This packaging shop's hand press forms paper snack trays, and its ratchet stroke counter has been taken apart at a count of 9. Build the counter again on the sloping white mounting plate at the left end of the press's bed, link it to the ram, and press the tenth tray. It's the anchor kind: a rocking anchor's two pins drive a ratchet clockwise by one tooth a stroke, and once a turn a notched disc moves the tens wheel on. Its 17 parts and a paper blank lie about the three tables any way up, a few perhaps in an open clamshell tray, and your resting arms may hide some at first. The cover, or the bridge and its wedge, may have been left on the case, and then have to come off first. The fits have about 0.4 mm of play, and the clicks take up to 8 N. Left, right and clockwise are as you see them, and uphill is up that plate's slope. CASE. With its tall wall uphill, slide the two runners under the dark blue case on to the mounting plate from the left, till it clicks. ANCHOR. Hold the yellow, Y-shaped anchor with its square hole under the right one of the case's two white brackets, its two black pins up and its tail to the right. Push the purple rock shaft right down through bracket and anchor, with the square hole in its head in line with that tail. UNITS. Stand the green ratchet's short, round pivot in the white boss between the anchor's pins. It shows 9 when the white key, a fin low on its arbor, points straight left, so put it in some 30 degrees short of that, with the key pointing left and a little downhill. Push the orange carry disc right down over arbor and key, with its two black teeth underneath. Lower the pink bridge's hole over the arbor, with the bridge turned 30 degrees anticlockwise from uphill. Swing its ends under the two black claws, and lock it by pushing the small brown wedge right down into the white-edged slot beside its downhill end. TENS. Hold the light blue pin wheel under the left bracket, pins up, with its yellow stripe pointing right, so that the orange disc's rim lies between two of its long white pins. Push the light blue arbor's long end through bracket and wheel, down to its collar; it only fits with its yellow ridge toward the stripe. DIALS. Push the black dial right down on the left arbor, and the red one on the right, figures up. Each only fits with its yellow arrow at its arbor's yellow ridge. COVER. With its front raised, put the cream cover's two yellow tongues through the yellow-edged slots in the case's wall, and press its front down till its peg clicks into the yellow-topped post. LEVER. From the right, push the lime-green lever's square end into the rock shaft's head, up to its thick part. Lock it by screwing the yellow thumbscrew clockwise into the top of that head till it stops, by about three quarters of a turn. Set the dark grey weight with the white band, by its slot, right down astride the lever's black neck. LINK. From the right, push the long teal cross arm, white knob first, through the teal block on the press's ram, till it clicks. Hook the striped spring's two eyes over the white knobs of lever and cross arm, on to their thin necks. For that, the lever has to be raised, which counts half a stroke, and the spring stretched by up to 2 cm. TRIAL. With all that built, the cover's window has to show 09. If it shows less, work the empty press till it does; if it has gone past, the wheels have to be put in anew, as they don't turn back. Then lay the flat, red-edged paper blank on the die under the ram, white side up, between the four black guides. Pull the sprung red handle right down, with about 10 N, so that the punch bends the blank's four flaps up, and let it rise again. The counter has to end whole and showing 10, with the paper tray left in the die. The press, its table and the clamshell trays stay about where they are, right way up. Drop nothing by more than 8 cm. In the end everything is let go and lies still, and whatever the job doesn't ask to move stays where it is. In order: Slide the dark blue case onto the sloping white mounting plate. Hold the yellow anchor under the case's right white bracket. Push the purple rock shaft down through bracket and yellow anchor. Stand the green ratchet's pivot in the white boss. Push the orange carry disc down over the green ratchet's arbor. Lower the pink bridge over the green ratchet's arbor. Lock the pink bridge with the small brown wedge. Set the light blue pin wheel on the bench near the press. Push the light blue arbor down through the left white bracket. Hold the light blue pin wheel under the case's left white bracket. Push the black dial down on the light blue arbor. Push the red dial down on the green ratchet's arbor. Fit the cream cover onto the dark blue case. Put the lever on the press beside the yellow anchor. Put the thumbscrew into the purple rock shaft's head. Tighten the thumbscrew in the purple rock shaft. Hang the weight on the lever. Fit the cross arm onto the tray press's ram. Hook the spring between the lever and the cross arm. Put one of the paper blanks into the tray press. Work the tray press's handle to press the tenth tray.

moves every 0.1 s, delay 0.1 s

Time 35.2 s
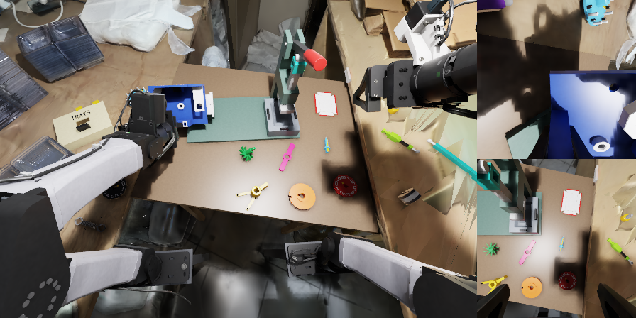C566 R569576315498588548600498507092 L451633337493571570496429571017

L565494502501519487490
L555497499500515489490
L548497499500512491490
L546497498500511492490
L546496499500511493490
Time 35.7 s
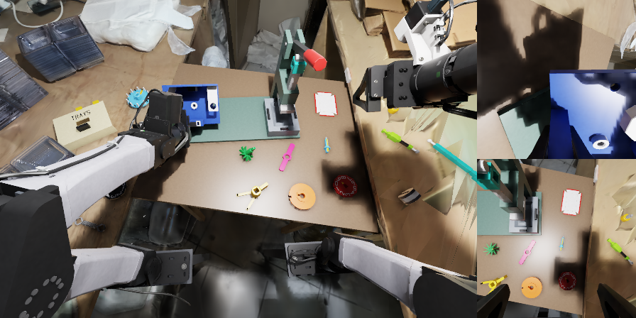C566 R569576315498588548600498507092 L462633338500571571496429571017

L545495499500512494490
L542494500501512495490
L543494500501513495490
L535496500501510496490
L529497500500508496490
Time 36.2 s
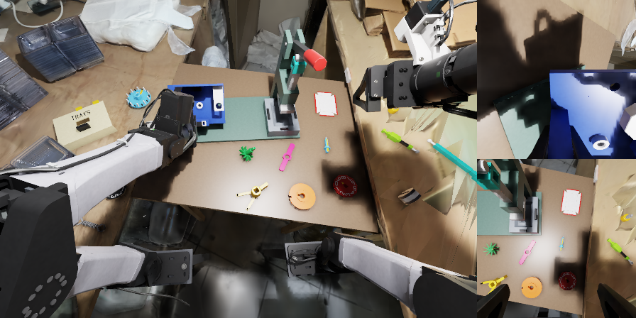C566 R569576315498588548600498507092 L465633338497571570496429571017

L522498500500507497490
L518499500500506497490
L516499500500505497490
L516500500500505497490
L513500500500504498490
L511500500500503498490
L508500501500502499490
L505501501500501499490
L505501501
L505501501
L505501501
L505501501
L505501501
L505501501
L505501501
L505501501
L503501500499501500490
L501501499499500502490
L501500499500500501490
L501500500
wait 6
L501500500500500500514
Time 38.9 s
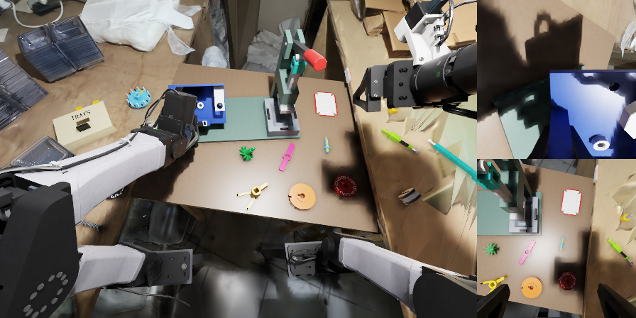C566 R569576315498588548600498507092 L466633338496571570496429571017

L501500500500500500512
L501500500500501499510
L496505497
L496505497
L496505497
L496506494497501500500
L497506491496502500500
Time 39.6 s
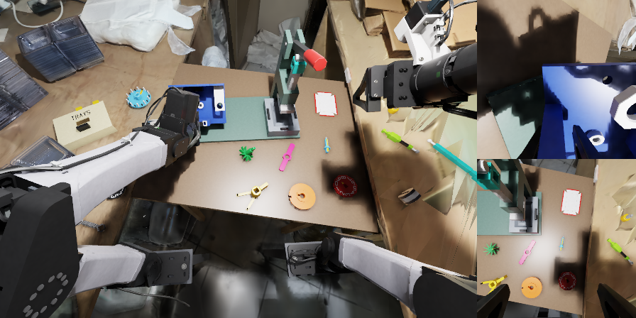C566 R569576315498588548600498507092 L467631339496570571496429570029

L493504487495503501500
L488502483495504501500
L481498478495505503500
L474494473495505504500
L476491471496508507500
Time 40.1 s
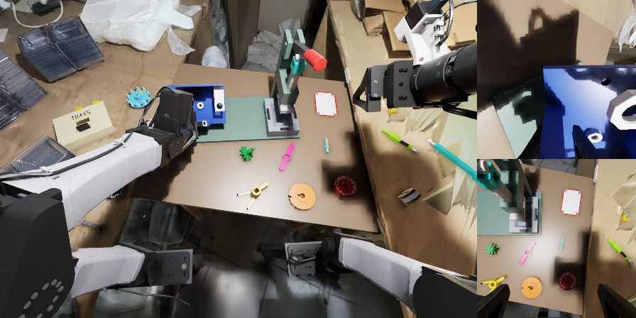C566 R569576315498588548600498507092 L465630337500570571497429570029

L480490472497511510500
L493491474499515513500
L504492476500519514500
L514492477501522515500
L520492477501524515500
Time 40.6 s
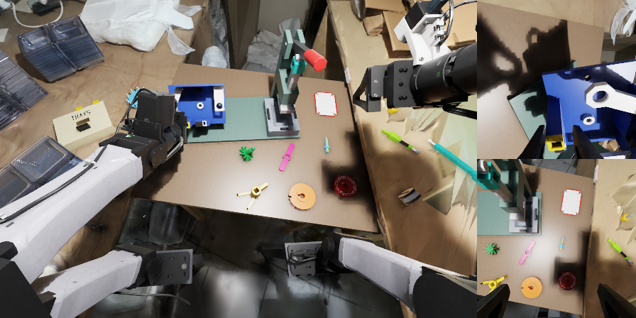C566 R569576315498588548600498507092 L462624332503569572514428568029

L527490479504526514500
L529490480506526514500
L526499478505525515500
L524507477504525515500
L523512476504525516500
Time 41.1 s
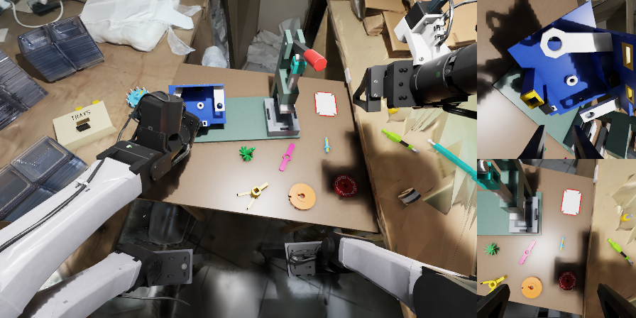C566 R569576315498588548600498507092 L473617328515563576543426552029

L522513476504525516500
L523513475505525515500
L522513474506525515500
L521513474507524515520
L521512474507524515520
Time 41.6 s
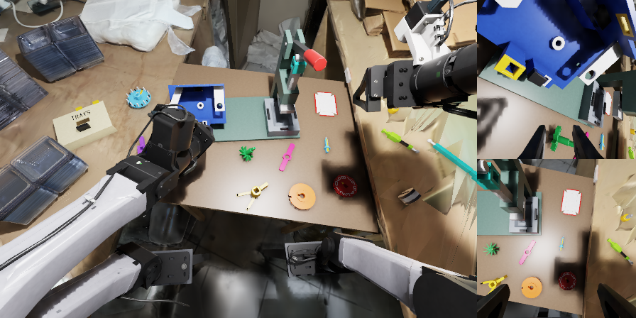C566 R569576315498588548600498507092 L482619321526561575567432531033

L520512474508524515511
L519512473509524514500
L517513472509524514500
L517512472510524514500
L517511473510524514500
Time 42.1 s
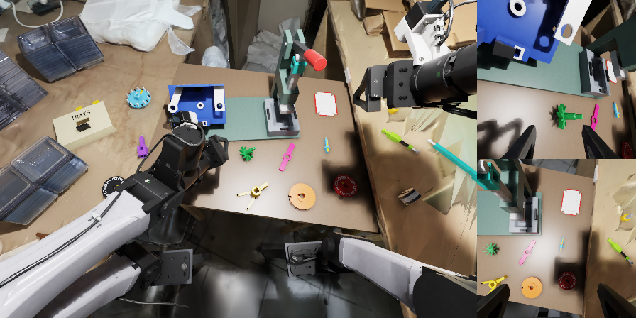C566 R569576315498588548600498507092 L491622313538558573582443503048

L517512472511524514500
L515513471511524513500
L514513470511524513500
L514512471512524513500
L514511471513524512500
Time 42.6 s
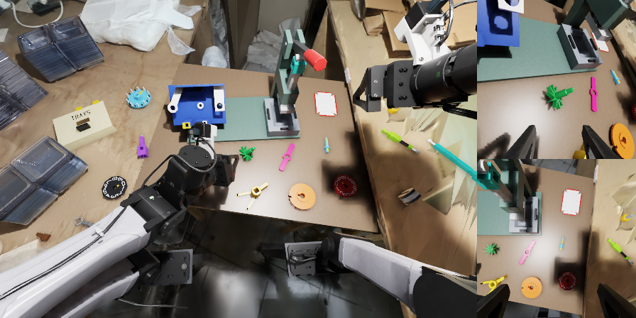C566 R569576315498588548600498507092 L498625305549555568586457473048

L513512470513523512500
L511513470513522511500
L510512471513522511500
L508513472512521510500
L507512473512519509500
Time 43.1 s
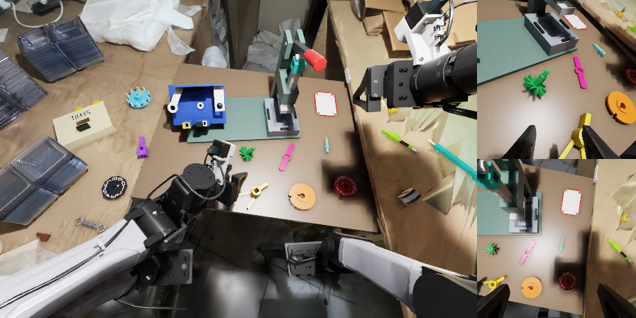C566 R569576315498588548600498507092 L504627296560551562579474445048

L506512473511519508500
L505512474510517508500
L503511476510516507500
L503511478509515506500
L501512480507513506500
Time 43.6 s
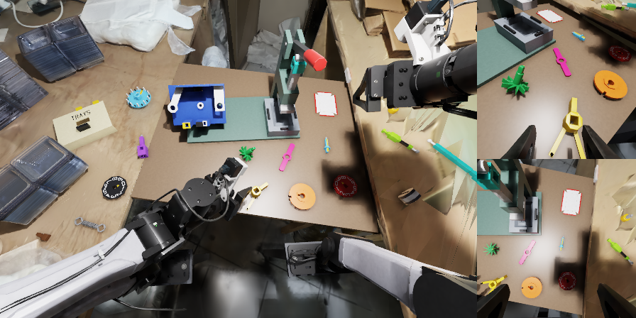C566 R569576315498588548600498507092 L507629288567549556568489428048

L500511484505510505500
L499510484504509504500
L498511484503508503500
L498511485502507503500
L498512486502507503500
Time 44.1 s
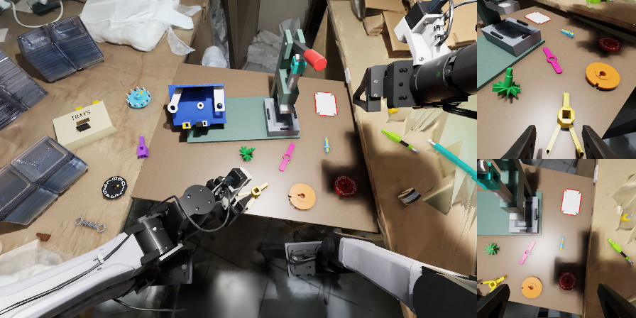C566 R569576315498588548600498507092 L508630284570547553561496421048

L498511487501506503500
L496513488500505503500
L495514488499504503500
L494513490499503503500
L495512491499503503500
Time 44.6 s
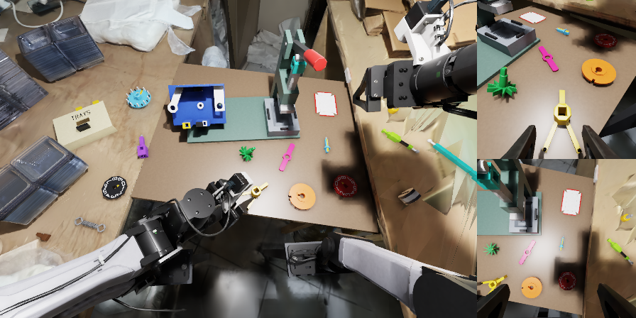C566 R569576315498588548600498507092 L509631283571547551559499419048

L495511492499503503500
L495511492498503503500
L495511492498502502500
L495511492498502502500
L495511493498502503500
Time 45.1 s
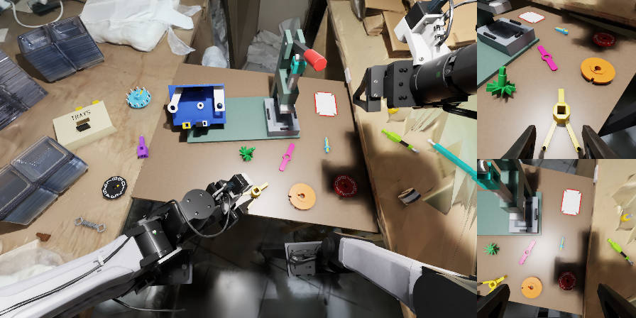C566 R569576315498588548600498507092 L508631282572548551558499419048

L497507494499502502500
L499505496
L498505497
L499505498
L499504499
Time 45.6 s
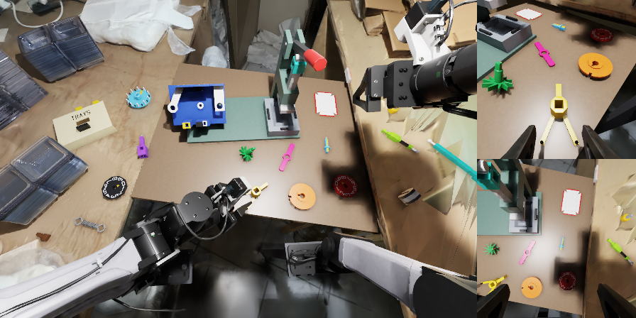C566 R569576315498588548600498507092 L508633281572548549557499418048

L499504499
L498503500
L498503500
L499503500
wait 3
L504496503502500497500
L509490506504500494500
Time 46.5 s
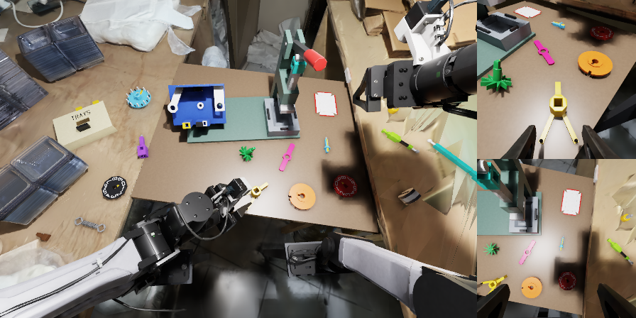C566 R569576315498588548600498507092 L508633280572549549557499418048

L513491509505500493500
L518489512506500491500
L518493512506500492500
L518495512505500492500
L517495512505500493500
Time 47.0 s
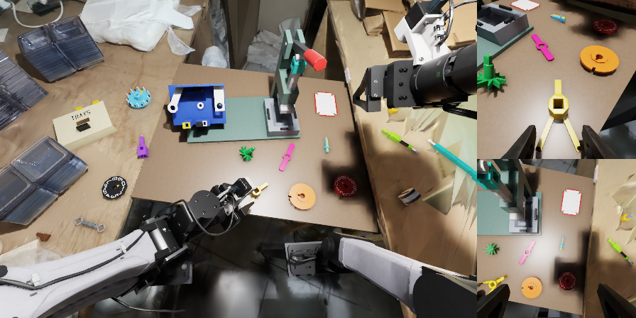C566 R569576315498588548600498507092 L510638282571551548556499417048

L516496512504499493500
L516493512504499493500
L517491513504499493500
L516485512505499492500
L517483513505499492500
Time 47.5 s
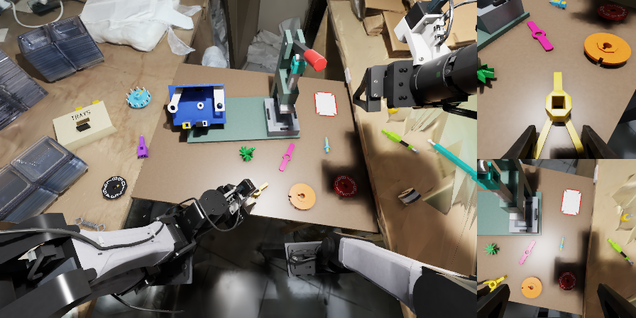C566 R569576315498588548600498507092 L512646283570555547556499417048

L518482513505499492500
L517483513505499493500
L516485512504499493500
L516486512504499494500
L515488510503499495500
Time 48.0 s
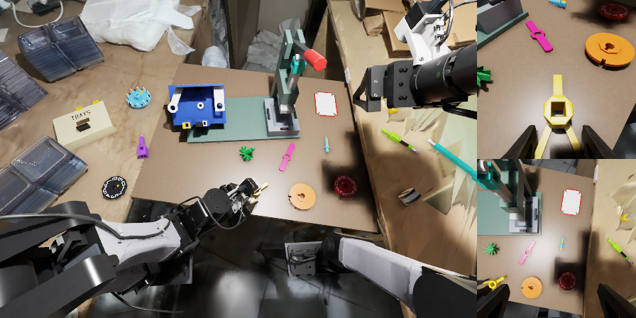C566 R569576315498588548600498507092 L514646284570554547556499417048

L513490509503499496500
L511489508503499496500
L510489508503499495500
L510489507503499495500
L510489507503499495500
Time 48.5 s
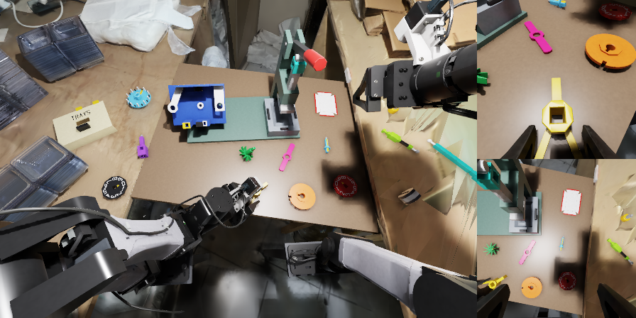C566 R569576315498588548600498507092 L515647285570554547556499417048

L509489507502499496500
L509489507502499496500
L508489506502499496500
L506492505502500497500
L503495503
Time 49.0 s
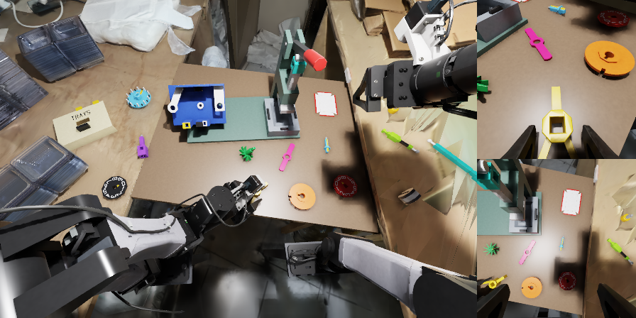C566 R569576315498588548600498507092 L516645286571552547556499417048

L502496502
L501497502
L501498501
L500498501
hold
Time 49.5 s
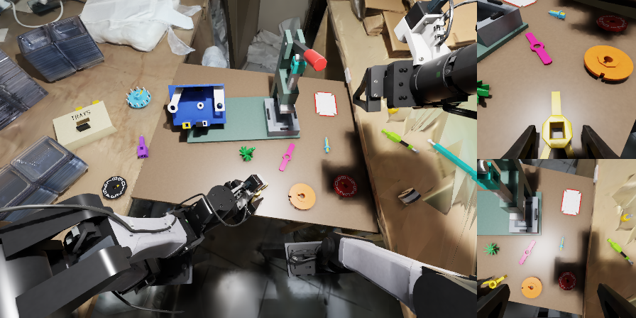C566 R569576315498588548600498507092 L517644286572551548556499417048

hold
hold
L500500501500499500460
L500500501500499500460
L500500501500500500472
L499500500500500500475
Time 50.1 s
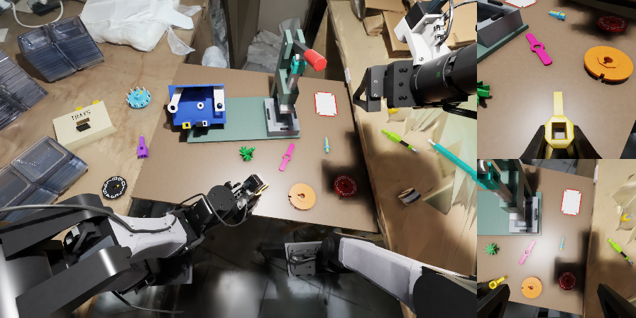C566 R569576315498588548600498507092 L517644286572550548556499417027

L500500500500500500475
L500500500500500500475
L496505497497500503490
L491511495495500507490
L491502494495500507490
L491493493495500507490
L496480497498500502490
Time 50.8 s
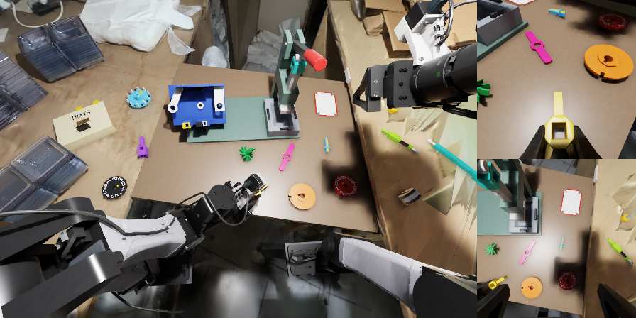C566 R569576315498588548600498507092 L517643286571552547556499417027

L502472501501500498490
L500486500
L497499497
L495506497497500504490
L495506497498500503490
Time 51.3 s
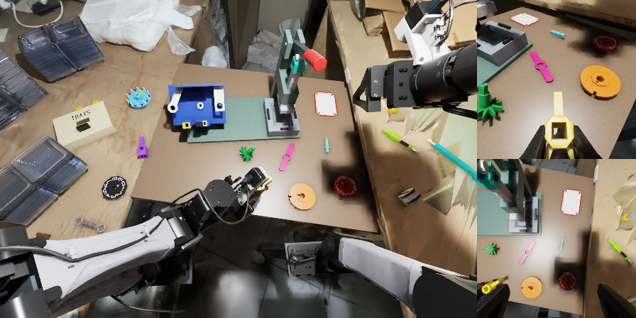C566 R569576315498588548600498507092 L518634287573548549556499417027

L496504497
L497503497
L497502498
L497502499
L498502499
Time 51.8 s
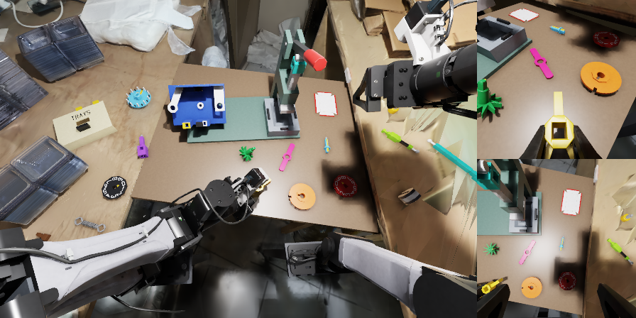C566 R569576315498588548600498507092 L517635287572549548556499417027

L499502499
L499502499
hold
hold
R496499503502496500460 L500503496500505503490
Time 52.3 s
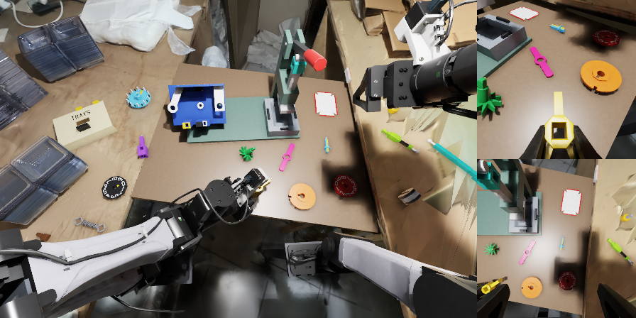C566 R569576315498588548600498507092 L517635287572550548556499417027

R492498505504492500460 L500506492501511506490
R486500506506486500460 L501503491503517508490
R480501506507481500479 L502499493506522509490
R473502504509476499489 L503488498509526507490
R468500502511473499500 L503482500511529505490
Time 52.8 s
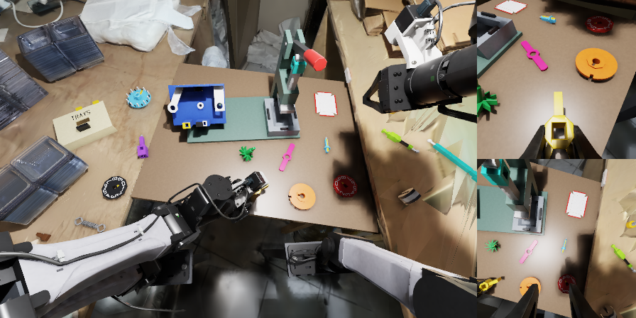C566 R566578316494587549598497518033 L516637286573555540545505411027

R466501500512471499500 L500477500513530503490
R466501500513471500500 L498475498513530501490
R466502499513472500500 L496472496514529499490
R466502498513472500500 L494469495514529498490
R466501497514472500500 L492466494515528496490
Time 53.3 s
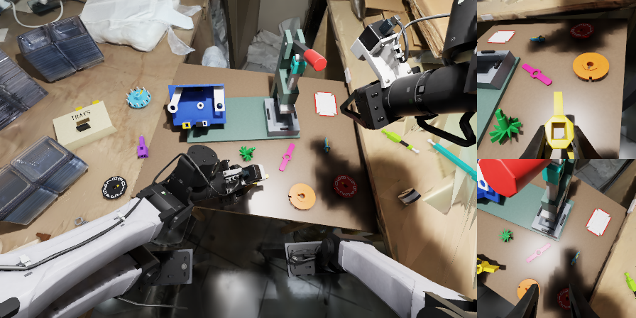C566 R556581314479583552588494547032 L513627291581551528520521404027

R467501496514472500500 L491464493516527494490
R467501495515472500500 L489463492516525493490
R467502494515472500500 L488462492516523492490
R467502492515472500500 L488464494515519492490
R467502492516472501500 L488467495513515492490
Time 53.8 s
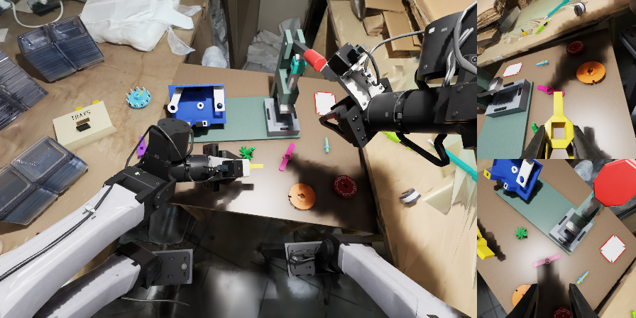C566 R545585310464578552570486570032 L507613294589541520502541409027

R468502490516472501500 L491475497509510494490
R469502489516473502500 L494480500506506496490
R469501488517473502500 L498487498503505497490
R470501487517474502500 L500491497501504498490
R471502486516475502500 L501494495500504498490
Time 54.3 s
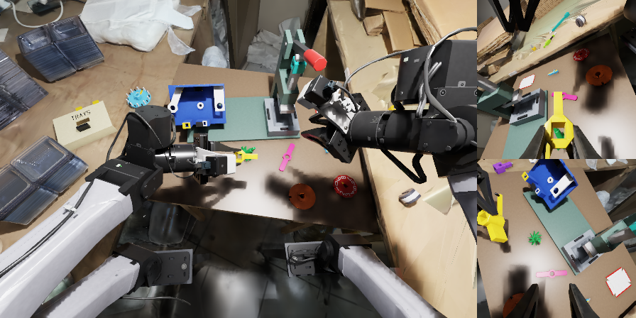C566 R536589305449571548546475585032 L504606296592534519499552414027

R473502486516476503500 L501495495499504498490
R475502486515478503500 L501495495499504498490
R477502486514479503500 L501495496499503499490
R478501486514480503500 L501496497
R479501486513481503500 L501497498
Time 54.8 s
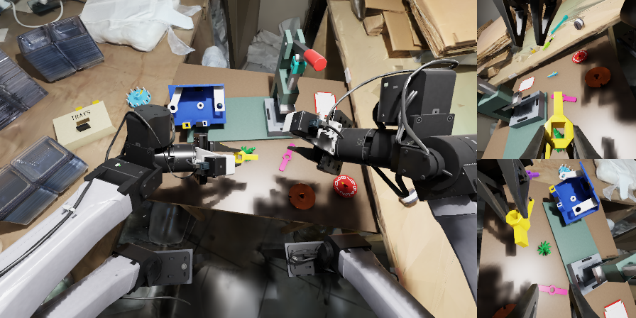C566 R529593300437565544524463590032 L504605295593533518498552415026

R481502486512482504500 L500500498
R482501486511484504500
R484501487510485504500
R485500488509487504500
R488499491507490504500
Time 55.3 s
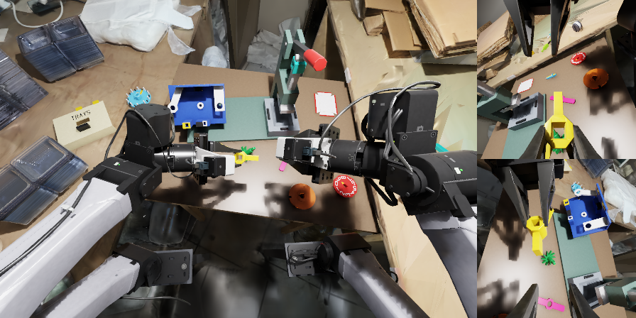C566 R524596296430560539509453588032 L504604295593533516497551414026

R489499491506491503500
R489499491506491503500
R490499491504492503500
R491500492503493503500
R492500492503493503500
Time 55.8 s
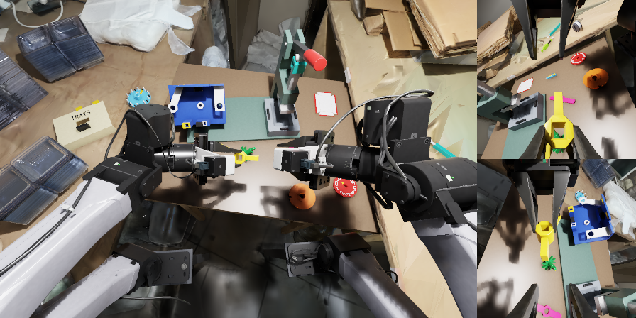C566 R522596294427558537504449586032 L504604295593533516497551414026

R493502492502494503500
R494503492500496503500
R495501493500496503500
R495499494501496503500
R494499494501496503500
